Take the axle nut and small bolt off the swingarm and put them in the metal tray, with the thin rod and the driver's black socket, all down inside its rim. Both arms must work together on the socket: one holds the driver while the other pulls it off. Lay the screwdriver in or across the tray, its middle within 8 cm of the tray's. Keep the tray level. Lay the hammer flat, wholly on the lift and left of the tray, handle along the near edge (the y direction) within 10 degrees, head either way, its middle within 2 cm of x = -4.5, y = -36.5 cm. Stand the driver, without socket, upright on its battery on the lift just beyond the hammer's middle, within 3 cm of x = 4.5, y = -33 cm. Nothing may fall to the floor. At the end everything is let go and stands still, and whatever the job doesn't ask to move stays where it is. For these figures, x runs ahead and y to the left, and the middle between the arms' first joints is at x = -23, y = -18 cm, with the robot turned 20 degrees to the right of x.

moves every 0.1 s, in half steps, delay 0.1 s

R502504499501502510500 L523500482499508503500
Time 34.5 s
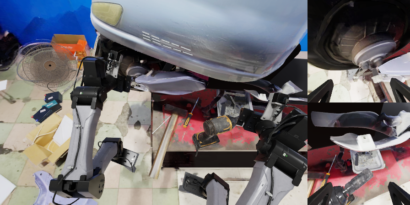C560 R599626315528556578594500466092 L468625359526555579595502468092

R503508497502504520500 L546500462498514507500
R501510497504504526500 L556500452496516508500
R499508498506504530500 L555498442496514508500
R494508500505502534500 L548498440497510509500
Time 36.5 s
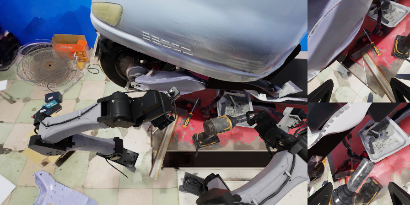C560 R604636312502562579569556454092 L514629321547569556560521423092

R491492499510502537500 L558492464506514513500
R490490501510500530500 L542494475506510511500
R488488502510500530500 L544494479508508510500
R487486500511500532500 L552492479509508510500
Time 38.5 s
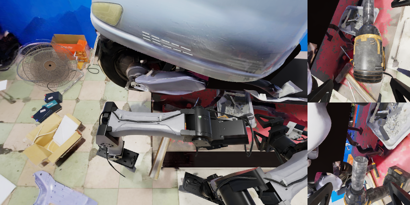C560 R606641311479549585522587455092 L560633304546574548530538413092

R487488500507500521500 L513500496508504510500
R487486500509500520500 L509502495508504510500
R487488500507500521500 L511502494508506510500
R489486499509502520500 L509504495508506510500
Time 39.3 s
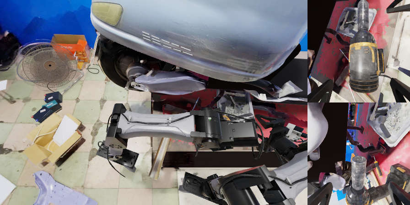C560 R607641310477546586515589456092 L565633303546575548527540412092

R490488501504500513500 L495502497506502506500
R492492501503500509500 L496502499506502506500
R496494499 L496500501506502504500
R500494500 L499500503506500504500
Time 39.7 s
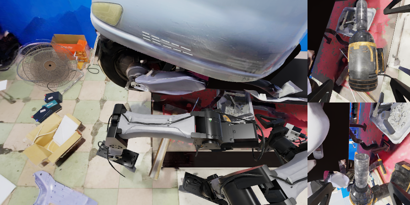C560 R605640311474543586510590458092 L564634303545575549526541413092

R502496499
hold
hold
hold
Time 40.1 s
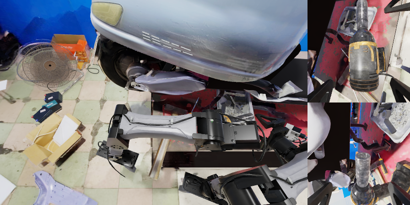C560 R605640311474542587509591459092 L564634303544575550525544413092

hold
hold
hold
R497514516499504498472 L509524508497502499500
R493524530499506496472 L518542515
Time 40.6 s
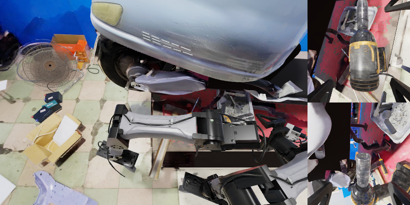C560 R605640311474542587509591458086 L564634303544575550525544414092

R494528532500508494485 L520550517
R495524535499506492491 L528540520496502493500
R504518532501506489491 L533528523494502489500
R507520529498504488495 L534524520494502489500
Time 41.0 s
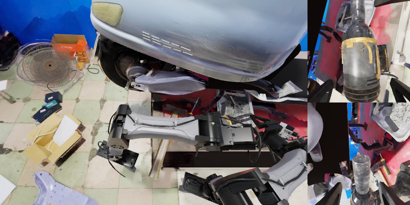C560 R602643315474541587505591458059 L565641305541576551522546414092

R506520525498504488500 L530522515494502489500
R504516520498504488500 L528520510493502492500
R503514516500504487500 L525524511494502494500
R502512514500502487500 L525524511494502494500
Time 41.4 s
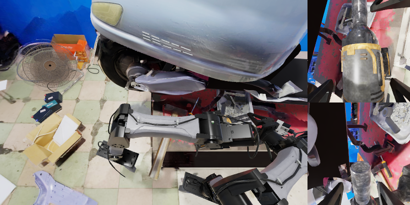C560 R602645318475542587503591458057 L568643307543575551522546414092

R501512516499502485500 L523526511494502494500
R501512516499502485500 L523528511494500494500
R501514515500502487500 L523528511494500494500
R503510509500502487500 L520522508494500496500
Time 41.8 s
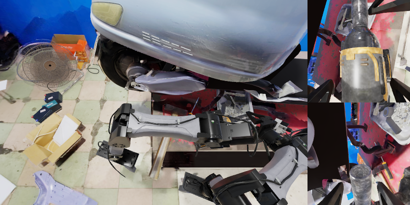C560 R602645320475542587503591458057 L569645308544574551523546414092

R503508508499502485500 L517518507492502496500
R502506506499502485500 L514514504492502496500
R502508506499500485500 L514512504494500494500
R501508504500500487500 L514512504494500494500
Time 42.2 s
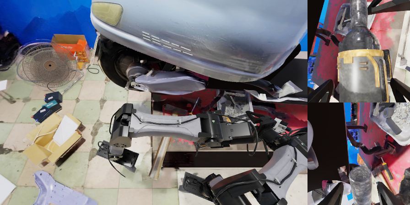C560 R602646321475542587503590458057 L569646309543575551522546414092

R501508504500500487500 L514512504494500494500
R503506503500500487500 L509510503494500496500
R503502503501500491500 L507506502
R503500501500500494500 L504504499
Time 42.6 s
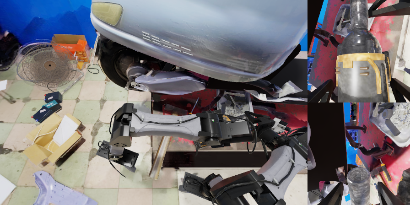C560 R602647321477543587507590457057 L571647309545575549523543413092

hold
hold
hold
hold
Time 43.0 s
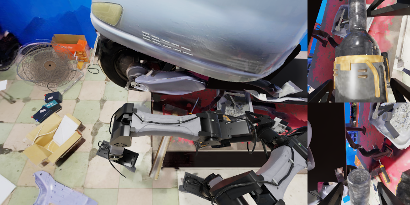C560 R603647321478544587508590457057 L571648309545575548523542412092

hold
R500500500500500500460 L498498501500500500460
R500500500500500500460 L498500501500500500460
R500500500500500500462 L498500501500500500460
R499500498500500500469 L499500496498502501460
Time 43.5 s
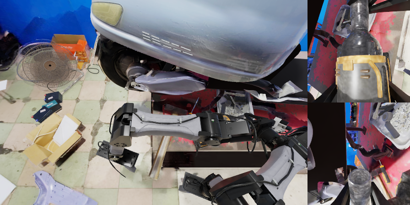C560 R603647321478543587509590457032 L571647310545574549524543413065

R499500498500500500469 L499500496498502501460
R499502498501500502469 L499500496498500501460
R510500499501502496490 L492506496499502504490
R519500500499506492490 L484510497499502509490
R528498501500508487490 L475516495498502513490
R537498503501510483490 L468520494499502517490
R547498503499512479490 L460524494499502521490
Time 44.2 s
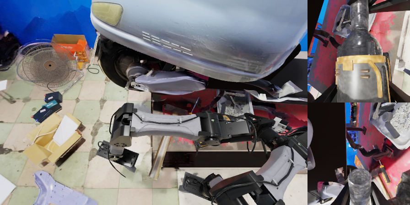C560 R603647321478543587509590457032 L571647310545574549524543413065

R554496505500512475490 L452528495500502525490
R563496507501514472490 L447532492499502530490
R572494508502516468490 L441536492501502534490
R581494509501518464490 L432540493500502538490
R590492510501520460490 L424546493499502542490
R600492509502524455490 L425546495499502540490
R609492511501526451490 L425544495499502540490
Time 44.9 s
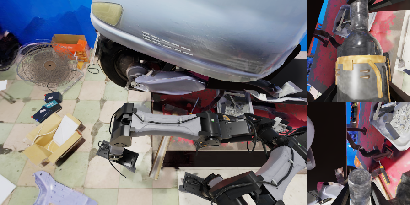C560 R603646321479543588510590458032 L571647310545574549524543413065

R618490512501528447490 L436538496501502534490
R626490513500530443490 L448530496501502527490
R621492511499530446490 L460524499501500523490
R576494507500518468490 L468518498499500517490
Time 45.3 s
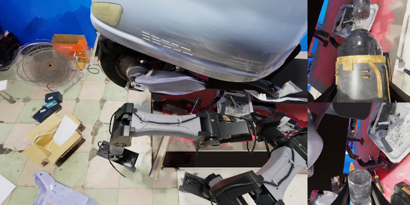C560 R612647322493547588520587455032 L571647310545574549524543413065

R544488506504508482490 L476516497499500515490
R532486506506504487490 L475516495498502513490
R527486506507502489490 L482512496499502511490
R525488506506500492490 L486508496499502509490
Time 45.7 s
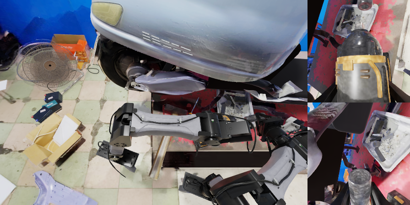C560 R617647322501549587525585453032 L571647310545574549524543413065

R521488506506500492490 L489506497500500506490
R513488506504500494490 L493504498499500504490
R506484504504498494490 L499500498501500502490
R503484503
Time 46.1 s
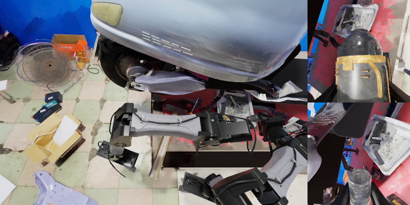C560 R619648322503548588526585453032 L571647310545574549524543413065

R501488502
R501488502
R499490503
R496494501
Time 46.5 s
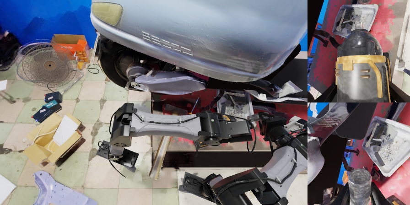C560 R620647323503547588528584454032 L571647310545574549524543413065

R496498501
R496500501
hold
hold
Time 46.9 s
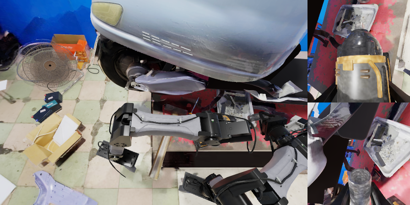C560 R620646323503546589528585455032 L571647310545574549524543413065

hold
hold
hold
R508528510494506508490 L508472506500500494490
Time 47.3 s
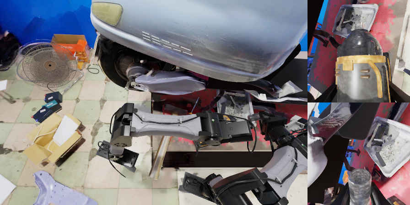C560 R620646323503546589528585455032 L571647310545574549524543413065

R517554520490514514490 L518444509502498487490
R523566524487518517490 L522428510503498482490
R528578527483522518490 L522400510503498478490
R530588526481526519490 L520372510506498473490
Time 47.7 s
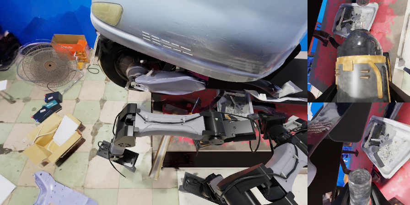C560 R622651326503549587522585451032 L573647310543576549523543413065

R533598525479528520490 L519344513506498468490
R526576515484524514490 L511348513507498464490
R516548505488520508490 L504350511508498461490
R510524499494514502490 L502352512511496456490
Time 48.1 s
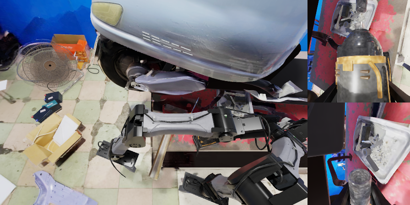C560 R626662329504556582510582443032 L575646311538579547520543412065

R504518499496510499490 L504352511510496455490
R501518497496508499490 L509352514512496452490
R499520496494508502490 L509352514512496452490
R499516496496506501490 L511354513512494452490
